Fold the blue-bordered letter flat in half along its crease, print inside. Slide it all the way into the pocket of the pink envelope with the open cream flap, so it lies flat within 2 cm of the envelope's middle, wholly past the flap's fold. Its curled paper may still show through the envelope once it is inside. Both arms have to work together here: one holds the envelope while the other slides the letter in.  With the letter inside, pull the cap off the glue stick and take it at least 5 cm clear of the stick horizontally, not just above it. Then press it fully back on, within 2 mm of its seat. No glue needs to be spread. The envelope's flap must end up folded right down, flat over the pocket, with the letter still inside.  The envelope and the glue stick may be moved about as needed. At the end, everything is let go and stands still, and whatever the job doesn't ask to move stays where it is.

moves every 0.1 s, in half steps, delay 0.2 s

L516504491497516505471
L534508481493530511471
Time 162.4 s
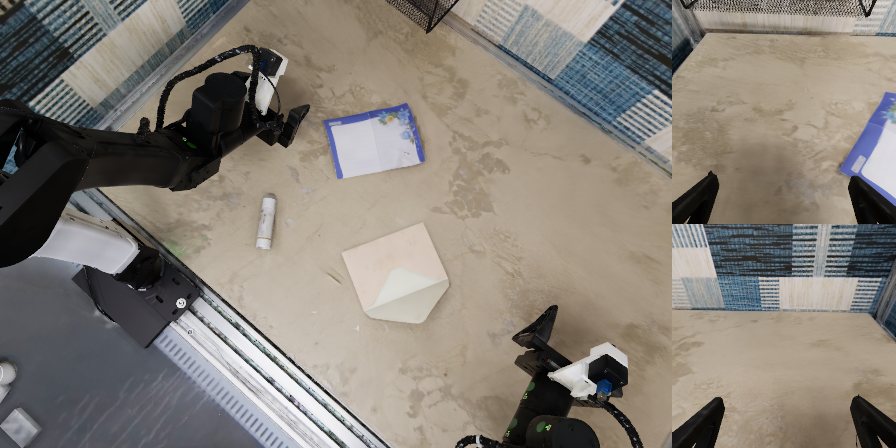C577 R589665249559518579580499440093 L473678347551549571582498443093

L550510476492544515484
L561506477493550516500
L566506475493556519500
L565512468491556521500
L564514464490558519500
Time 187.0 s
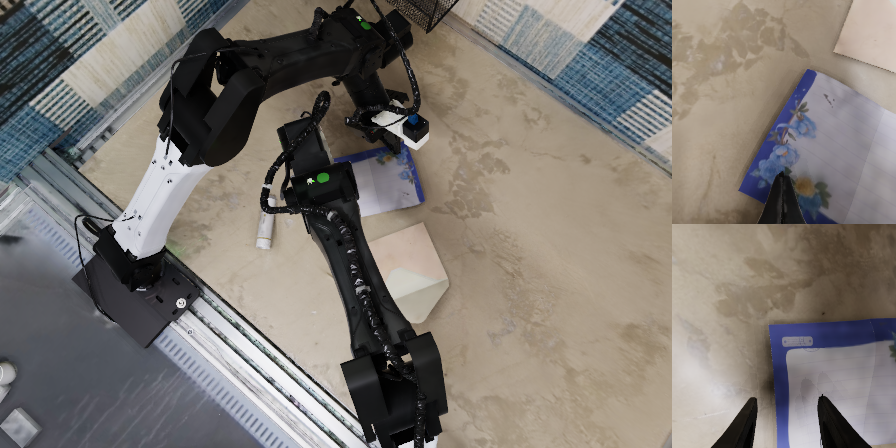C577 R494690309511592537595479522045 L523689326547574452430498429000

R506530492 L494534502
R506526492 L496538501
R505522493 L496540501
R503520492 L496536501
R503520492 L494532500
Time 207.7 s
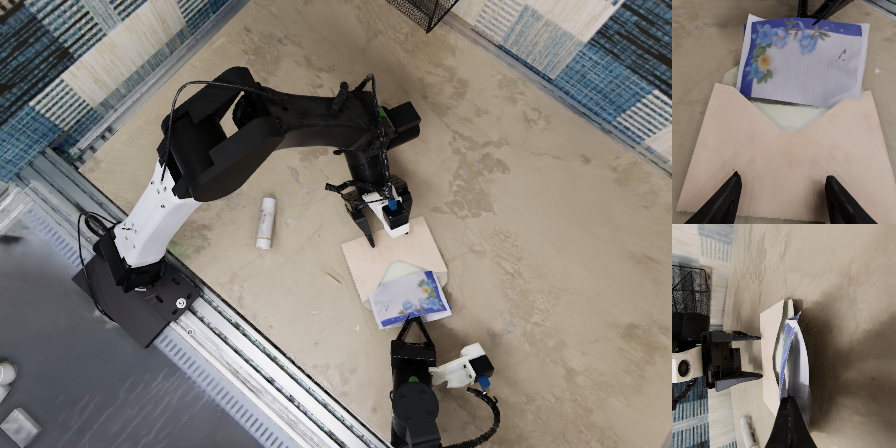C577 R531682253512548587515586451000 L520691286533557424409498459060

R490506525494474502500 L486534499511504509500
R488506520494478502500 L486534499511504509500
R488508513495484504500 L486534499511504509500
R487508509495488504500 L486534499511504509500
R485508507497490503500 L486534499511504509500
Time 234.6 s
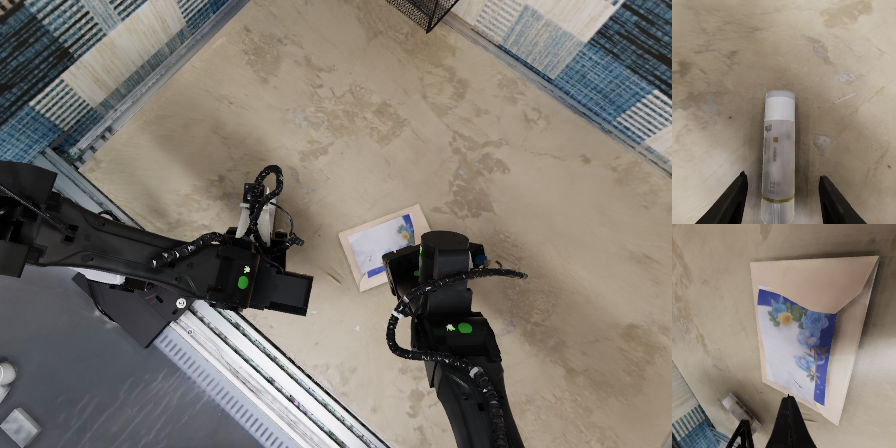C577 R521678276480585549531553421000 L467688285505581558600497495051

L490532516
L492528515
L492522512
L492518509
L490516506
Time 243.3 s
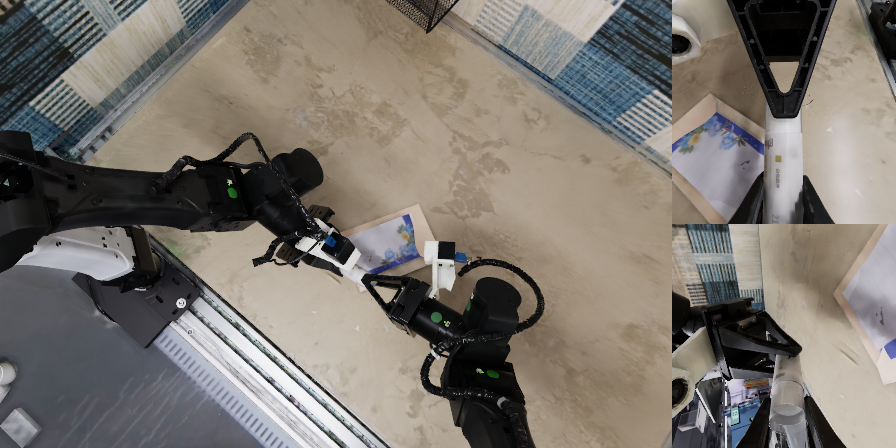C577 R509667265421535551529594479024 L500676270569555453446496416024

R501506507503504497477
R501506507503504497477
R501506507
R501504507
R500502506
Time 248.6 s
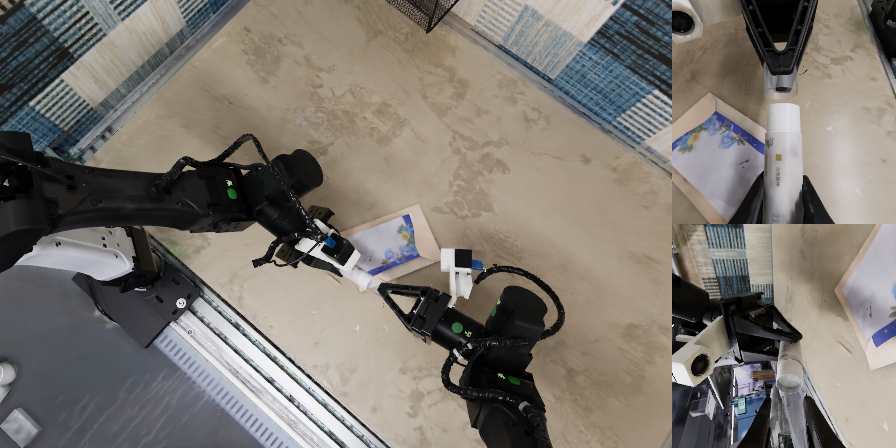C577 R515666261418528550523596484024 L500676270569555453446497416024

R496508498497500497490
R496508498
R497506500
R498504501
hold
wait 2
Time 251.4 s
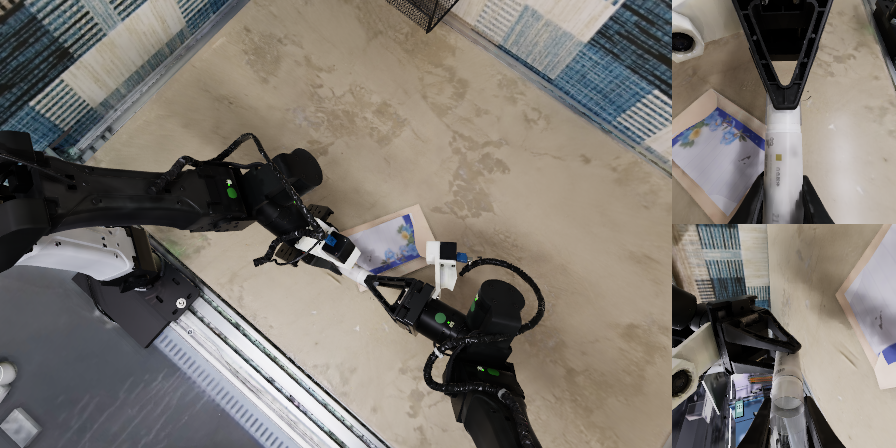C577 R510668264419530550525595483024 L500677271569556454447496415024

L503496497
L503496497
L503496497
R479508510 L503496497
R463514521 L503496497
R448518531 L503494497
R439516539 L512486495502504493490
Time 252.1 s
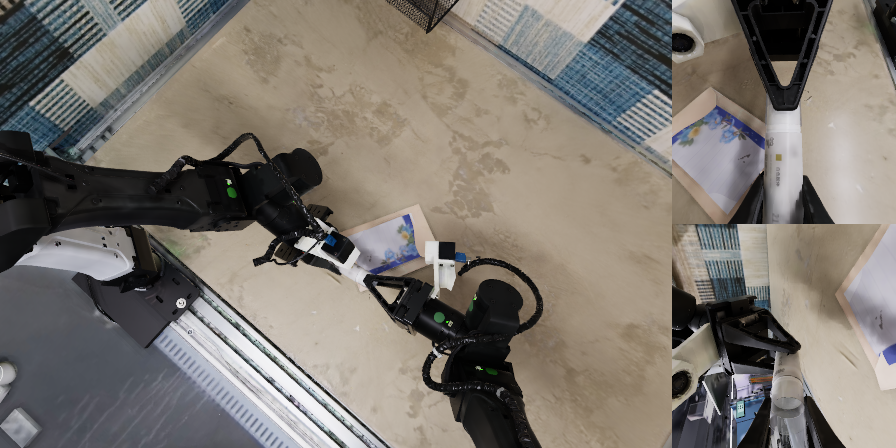C577 R509669265418530550524595482024 L499678271568557454448495415024

R452504536507502496490 L523476493502504487490
R466494531509502495490 L532466491501506483490
R474484528512502495490 L542454491501506476490
R475480526515500495490 L545448491499508474490
R475480526516500494490 L546448490498506473490
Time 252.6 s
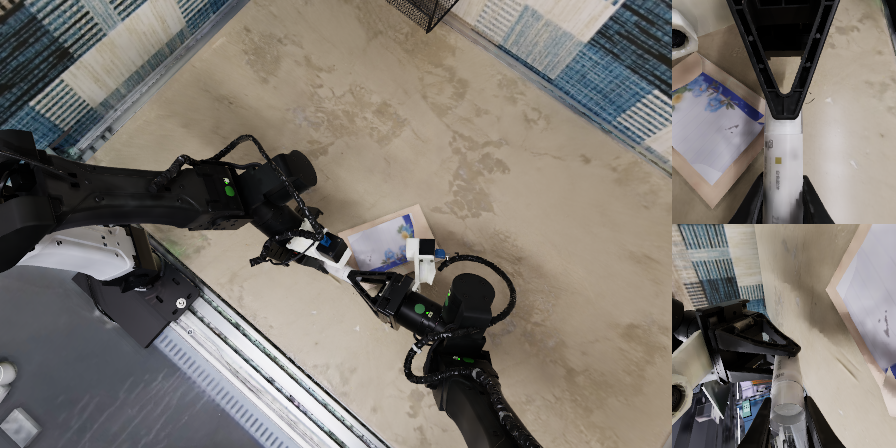C577 R503675267418531548522595476024 L494683272563564456450491414024

R474480528516500494490 L545446488498506473490
R490474519516500494490 L548446488498508473490
R501468510516498494490 L548444488498508473490
R510466505518498493490 L548444488498508473490
R510466505516500494490 L548444488498506473490
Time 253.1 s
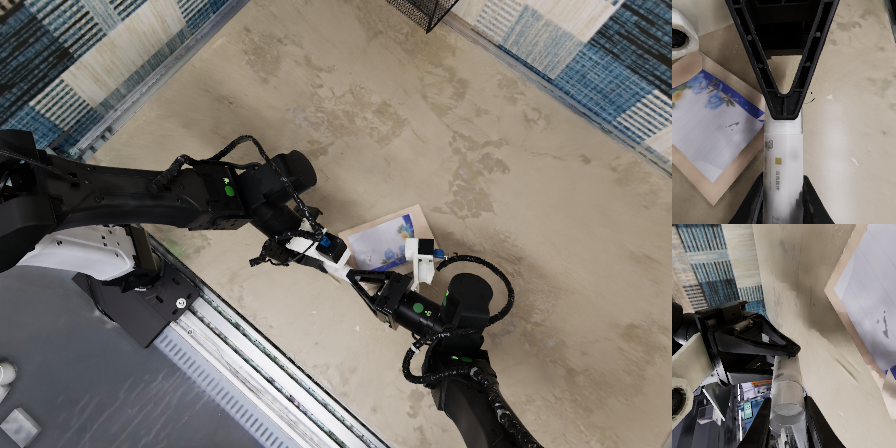C577 R503675267418531548522594475024 L493683272563564457450491414024

R514466501515498495490 L545446488496506474490
R516468500515498495490 L539450488495506478490
R519468497513498497490 L538452489495506478490
R520470496513498497490 L535454491496506480490
R519472494512498498490 L529460494496506483490
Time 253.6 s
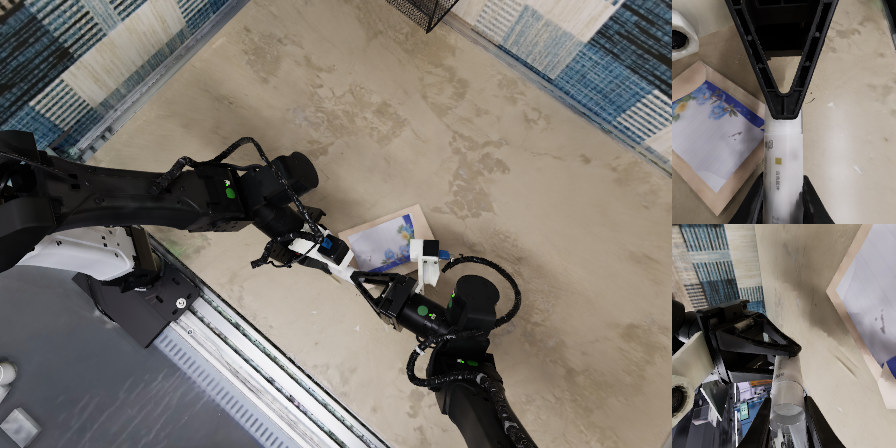C577 R505673266419532549524595478024 L496681271565562457449494414024

R518476493510498499490 L522466495495506485490
R513480491507498499490 L516474494495504488490
R509486492 L512480495497504490490
R506490492 L507486496498504491490
R503494495 L505490496500504494490
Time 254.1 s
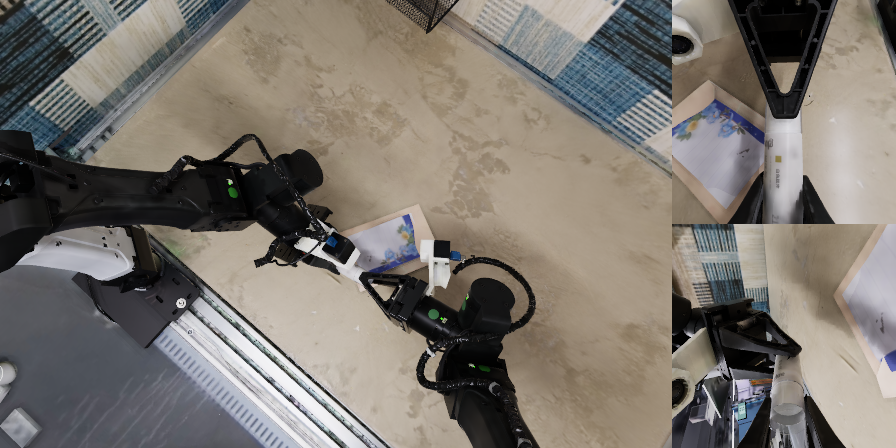C577 R508670266419530550524595481024 L499678271568558455448495415025

R503496495 L503492497
R502496496 L503494497
R502496496 L502494499
R502496496 L502494499
R502498496 L502494499
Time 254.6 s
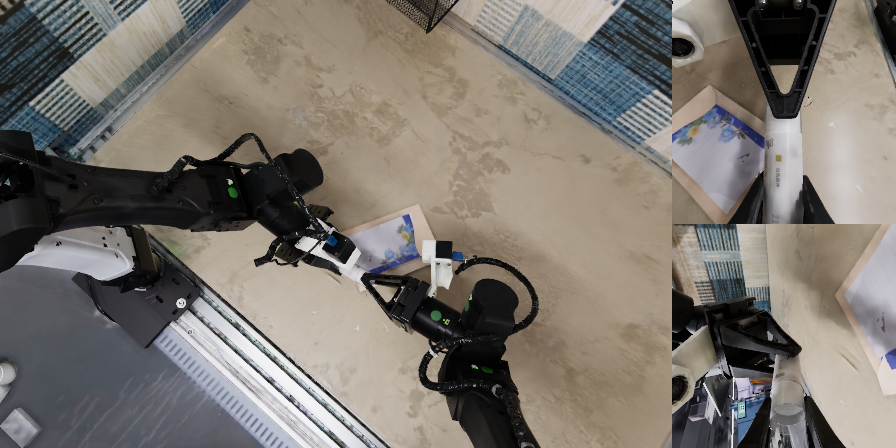C577 R508669265419529550524596482024 L499677271568557454447495415024

R500498497 L502496499
R500498497 L502496499
R500498497 L502496499
R500498497 L502496499
R500498497 L502496499
R500498497 L502496499
L502496499
R500498497 L502496499
R503496495500500497523 L502496499
R506496492500500497523 L502496499
R509496492500500497520
R515498493 L486524512503492510490
R538498480495504497500 L480532514503490516490
R561490467495504497500 L482532516503488516490
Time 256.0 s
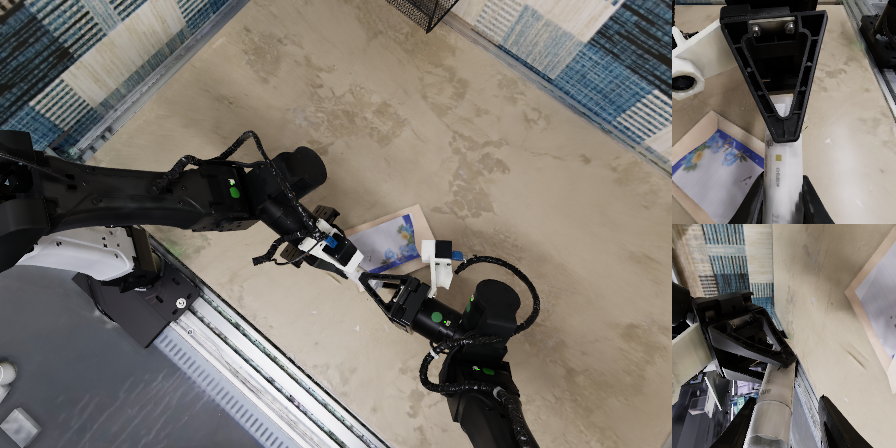C577 R508667264417527549523596486046 L502673269570550450442499418024

R579478457493506498500 L482534516503488516490
R590470452492508499500 L479536518503488519490
R582466451492504499500 L477538517501488520490
R570456446 L463552500506490529490
R560436444501494502500 L449568477510492536490
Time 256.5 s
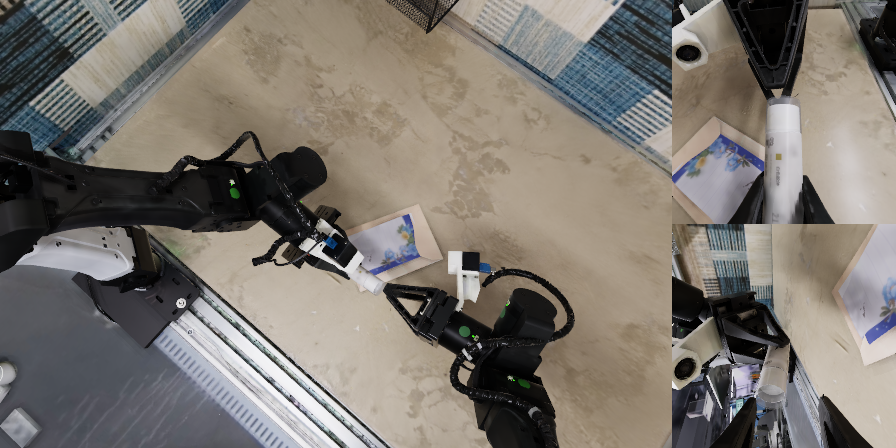C577 R521665259420531551525595481046 L503671270572549451443501418024

R556428439505494503500 L437578467515492542490
R532444449504494507500 L428588456519494547490
R509462461502494509500 L424594457522492550490
R494472474502494512500 L434584472519490544490
R497470487505498509500 L436584481519490541490
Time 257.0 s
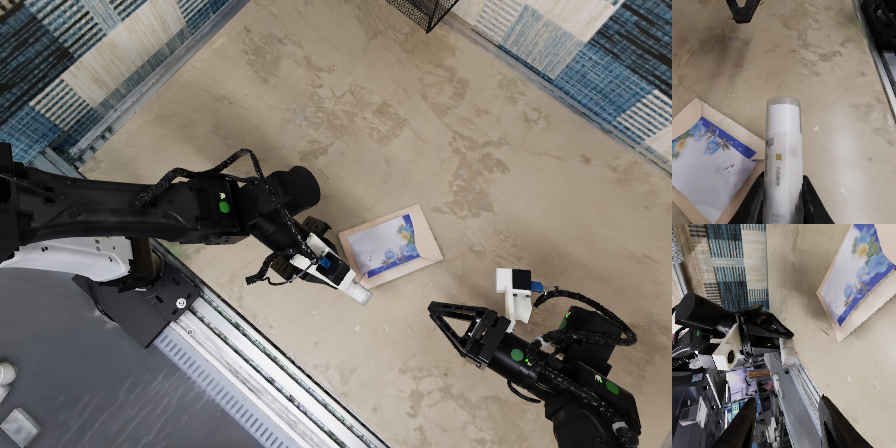C577 R532659253421534550528594481046 L497677264566560455443501418024

R503470497506500508500 L439582487521488540490
R504470502506502508500 L447580490516490534490
R505472503507502505500 L456574498513490528490
R505482503504504505500 L467568510508490522490
R504488502 L475564511507492518490
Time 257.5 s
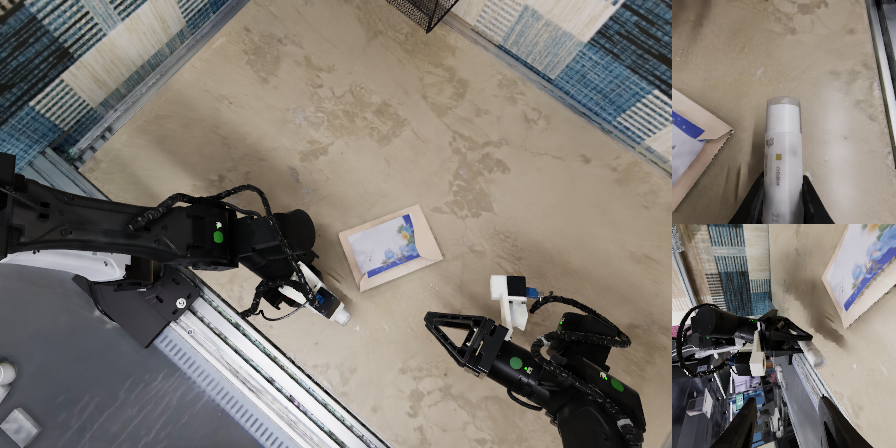C577 R530657250418531548526595482046 L489686258556573461443499418024

R503492500 L480554507507494515535
R501494502 L482542507508494512535
L482534507506496510529
L478536505506496513500
L462522511506496516500
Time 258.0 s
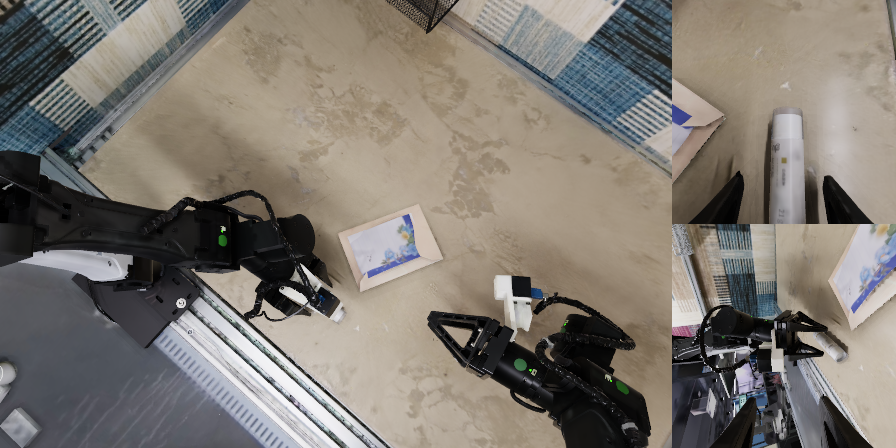C577 R531655250418529549524596483046 L489690259555574463445499417057

L450506519504496517500
L438482526503496516500
L437470528503498513500
L439478518501502517500
R499504498 L443490507500506518500
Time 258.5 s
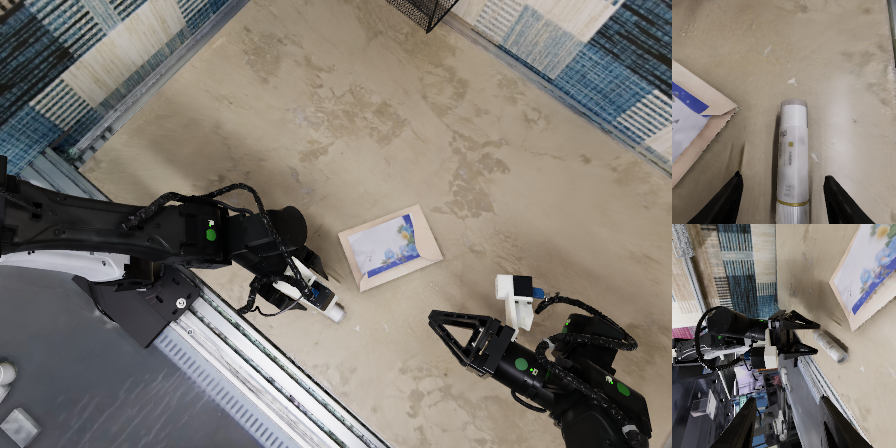C577 R531655251418529550524596483046 L486684263558574467448502414058

R500504497 L450492503498506520500
R499504496 L459488504499506514500
R497502497 L466486503499504511500
R497504497 L472488501498504510500
R500504497 L473490499498504510500
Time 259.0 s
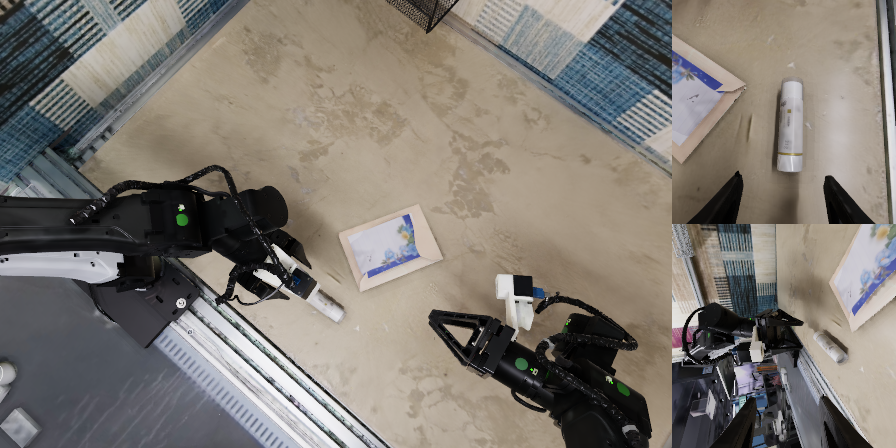C577 R531655251418529550524596483046 L479680265555577467448501415058

R497504497 L476490499498504510500
R499502498 L477488501498504510500
R500502497 L479488500497504508500
L482492497497504508500
L484498493497504508500
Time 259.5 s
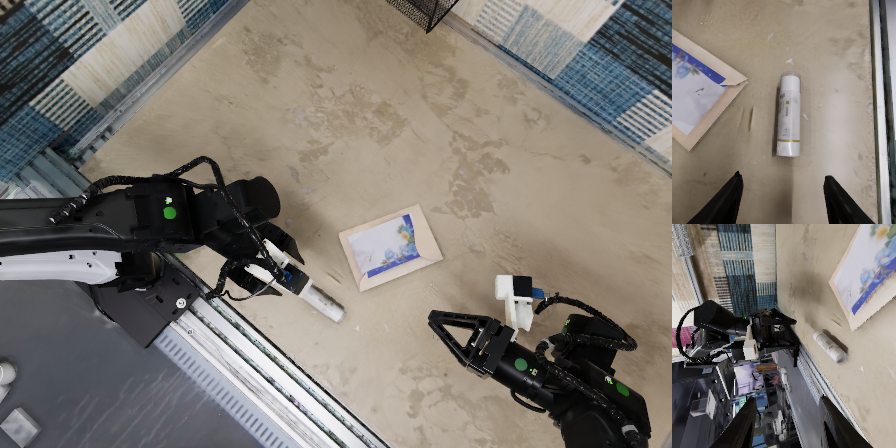C577 R531655250418529550524596483046 L477678267554577467448500415058

L486500493498504507500
L488500495498504507500
L490500495498504507500
L490500495498502507500
L492500497498502507500
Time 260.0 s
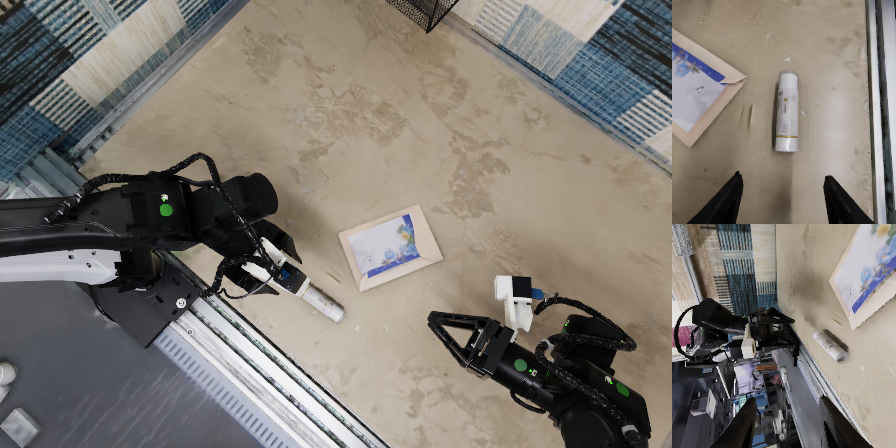C577 R531655250418529549524596483046 L476677267553578466447499415058

L493502498
L496502498
L499504498
hold
hold
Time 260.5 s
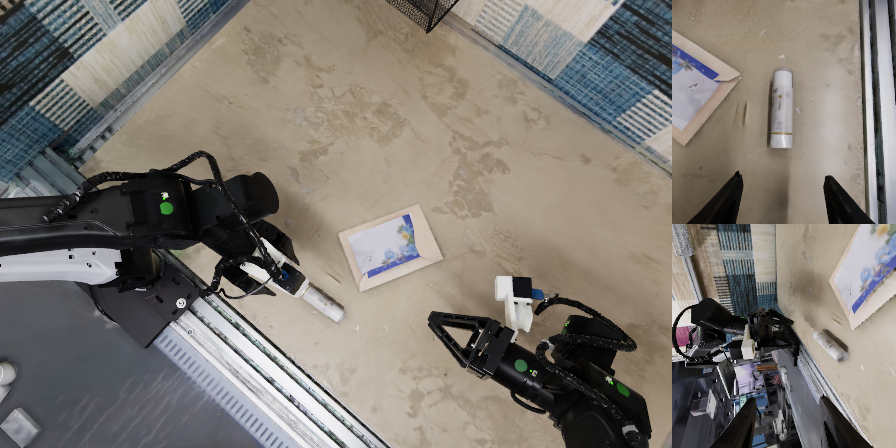C577 R531655250418529550524596483046 L475677266551579465446497416058

hold
hold
hold
hold
hold
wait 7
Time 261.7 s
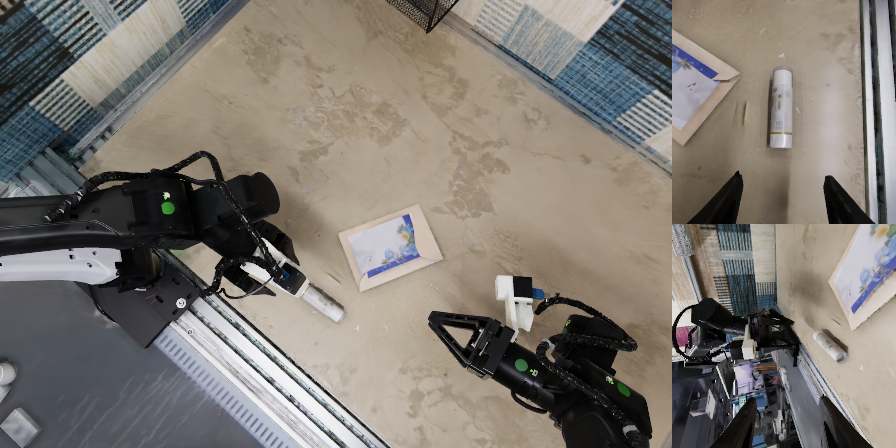C577 R531655250418529550524596483046 L475677266551579465446497416058

done
